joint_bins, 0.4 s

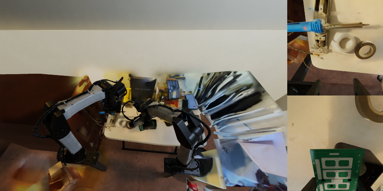R joints 46 104 72 -57 0 -66, 225 -74 49, 1 1 -100, 92 38 1, 55. L joints -36 97 86 -79 0 -42, 246 133 146, 0 0 -100, 10 -99 0, 45. Camera -126 -69 826, 62 3 -79, 8 -100 2

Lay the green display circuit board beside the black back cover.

127 119 145 102 128 138 135 128 128 128 128 128 128 121
